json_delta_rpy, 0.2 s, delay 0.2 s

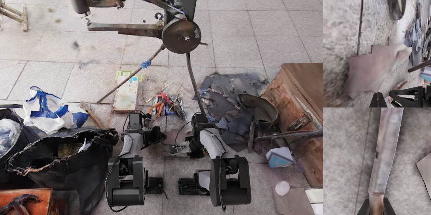R 145 -84 18, -6 20 -98, 98 19 -2, 17. L 215 34 53, 30 -70 -64, 10 -65 76, 0. Camera -154 39 933, 52 1 -86, 3 -100 0

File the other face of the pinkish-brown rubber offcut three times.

{"right": {"position": {"x": 0.3, "y": 0.0, "z": -0.1}, "grip": 0.00}, "left": {"position": {"x": 0.4, "y": 0.0, "z": 0.4}}}
